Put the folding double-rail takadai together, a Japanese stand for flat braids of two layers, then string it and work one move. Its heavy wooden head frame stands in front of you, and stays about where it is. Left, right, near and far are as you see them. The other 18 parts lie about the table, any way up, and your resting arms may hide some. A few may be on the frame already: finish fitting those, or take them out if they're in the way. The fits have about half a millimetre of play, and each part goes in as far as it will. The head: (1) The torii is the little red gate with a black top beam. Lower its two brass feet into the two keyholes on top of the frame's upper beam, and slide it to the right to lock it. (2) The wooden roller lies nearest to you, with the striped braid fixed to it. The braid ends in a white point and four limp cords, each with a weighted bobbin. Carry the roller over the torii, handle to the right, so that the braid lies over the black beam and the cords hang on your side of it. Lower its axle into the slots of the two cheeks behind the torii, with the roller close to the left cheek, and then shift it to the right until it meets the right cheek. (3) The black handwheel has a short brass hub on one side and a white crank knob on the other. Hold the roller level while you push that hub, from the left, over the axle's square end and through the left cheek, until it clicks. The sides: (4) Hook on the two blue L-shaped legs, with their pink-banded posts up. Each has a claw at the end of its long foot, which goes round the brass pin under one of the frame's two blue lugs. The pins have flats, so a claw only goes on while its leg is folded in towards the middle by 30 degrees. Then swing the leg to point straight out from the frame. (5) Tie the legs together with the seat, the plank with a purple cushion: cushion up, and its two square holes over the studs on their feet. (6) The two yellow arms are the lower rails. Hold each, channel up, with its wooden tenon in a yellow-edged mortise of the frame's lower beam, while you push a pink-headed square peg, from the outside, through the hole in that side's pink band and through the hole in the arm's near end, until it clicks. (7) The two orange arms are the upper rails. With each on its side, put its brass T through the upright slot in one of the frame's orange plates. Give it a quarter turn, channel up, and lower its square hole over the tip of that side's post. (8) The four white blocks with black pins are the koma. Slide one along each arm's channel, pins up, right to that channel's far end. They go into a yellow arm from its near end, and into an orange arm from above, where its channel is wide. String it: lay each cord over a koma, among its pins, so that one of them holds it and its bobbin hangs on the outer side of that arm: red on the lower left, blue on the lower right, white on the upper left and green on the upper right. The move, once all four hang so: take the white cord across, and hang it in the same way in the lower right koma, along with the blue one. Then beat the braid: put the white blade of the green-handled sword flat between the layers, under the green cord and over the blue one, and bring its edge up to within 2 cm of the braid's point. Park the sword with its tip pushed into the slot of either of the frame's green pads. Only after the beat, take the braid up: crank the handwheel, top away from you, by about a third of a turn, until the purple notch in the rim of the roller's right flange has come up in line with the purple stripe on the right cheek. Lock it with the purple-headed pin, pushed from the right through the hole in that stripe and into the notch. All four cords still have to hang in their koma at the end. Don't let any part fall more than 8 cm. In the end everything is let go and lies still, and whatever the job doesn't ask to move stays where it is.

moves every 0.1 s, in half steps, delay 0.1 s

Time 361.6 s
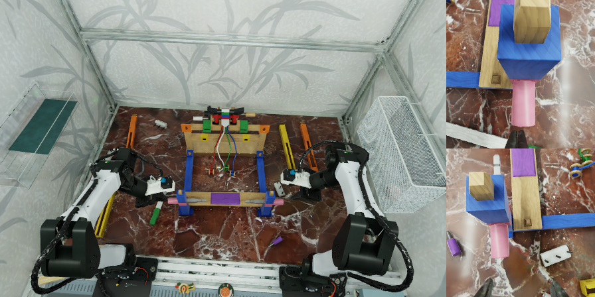C555 R559705350443582510511496599047 L451714346562579502505499400000

R524500561500526511500
R523502579506534511500
R519502592507540513500
R513500581509534511500
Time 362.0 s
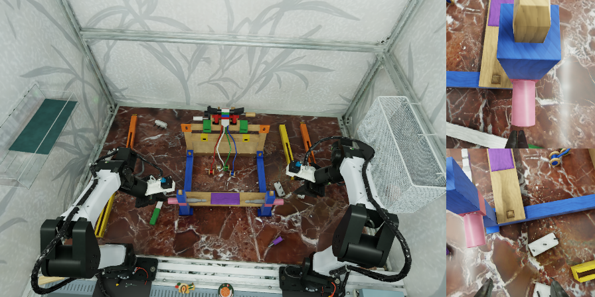C555 R563707358443581517526498597047 L451715346562579502505499400000

R513502589510538513500
R513504598510544513500
R513510609511552514500
R512518613511556514500
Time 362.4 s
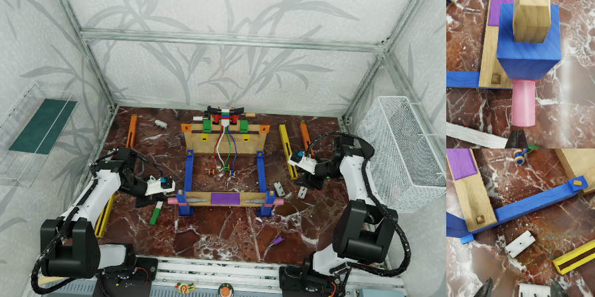C555 R566708368446579530545497589047 L451715346562579502505499400000

R512522610510558513500
R510524609511556511500
R513526609511558508500
R519528606511558506500
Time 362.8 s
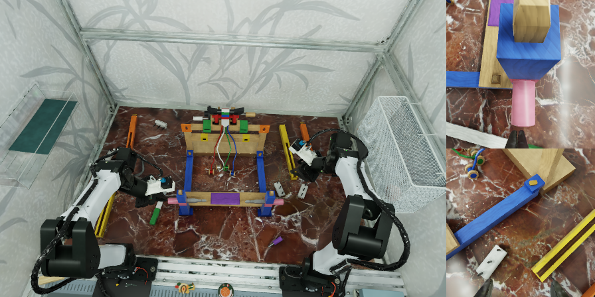C555 R567712380453576544568500573047 L451715346562579502505499400000

R523528605513560504500
R527528603516560501500
R527528597516560501500
R527528597517558500500
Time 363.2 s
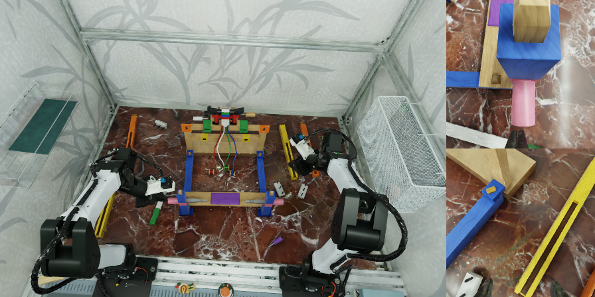C555 R570718391466576554585501552047 L451715346562579502505499400000

R524528595518556499500
R522526592518554499500
R517512573518540499500
R516506569520536500500
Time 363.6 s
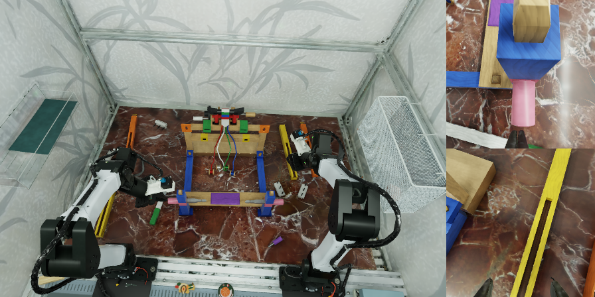C555 R572726399480577561595501530047 L451715346562579502505499400000

R514502565521532498500
R510506564520528500500
R504502552518520499500
R506496551518518499500
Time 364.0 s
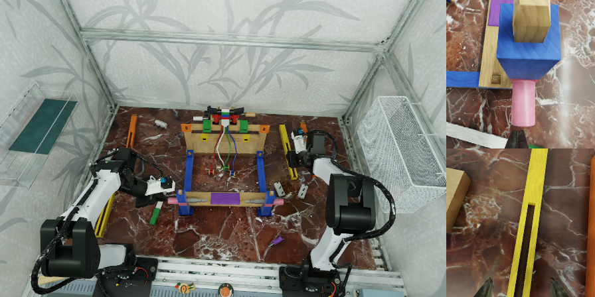C555 R573729403488577563599501517047 L451715346562579502505499400000

R503490551520516497500
R502492552520514497500
R500492551518512499500
R502488552518512499500
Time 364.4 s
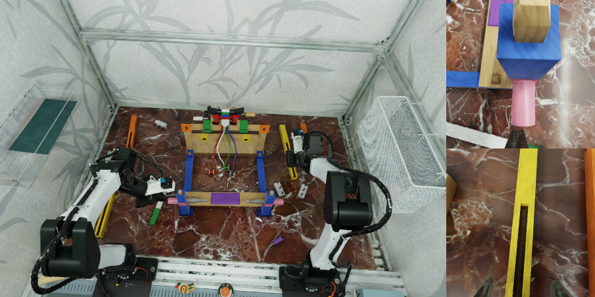C555 R573732405493577564599500511047 L451715346562579502505499400000

R502482555521512498500
R500478554521510498500
R500476551521508498500
R499474547521504498500
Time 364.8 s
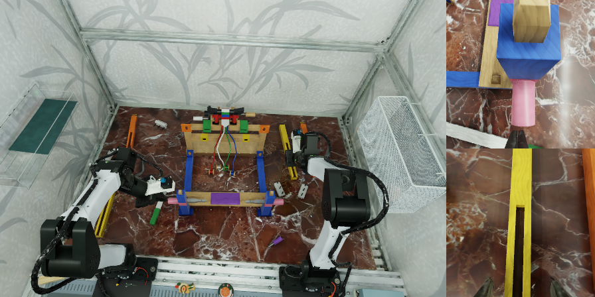C555 R574733406496577564600501506047 L451715346562579502505499400000

R499474544521502498500
R499474544520500497500
R497474542520500497500
R497476542520500497500
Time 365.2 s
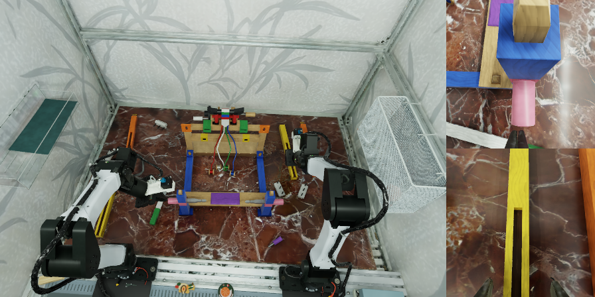C555 R574733407496576565600501505047 L451715346562579502505499400000

R497476540520500497500
R497476540520500497500
R497476540520500497500
R497476540518500499500
R496478538517500497500
R496478538517500497500
R496478538517500497500
R496478538518500499500
R499478538518500499500
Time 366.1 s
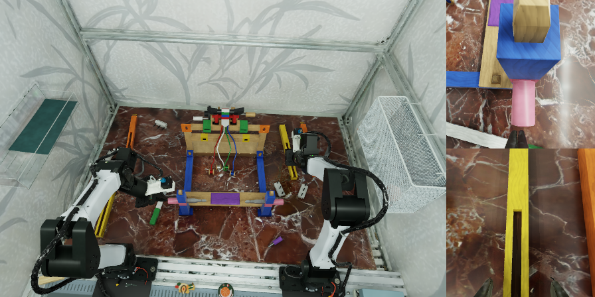C555 R574733408497576565600500505048 L451715346562579502505499400000

R499478535517500497500
R499478533516500499500
R499478533516500499500
R499478530516500499500
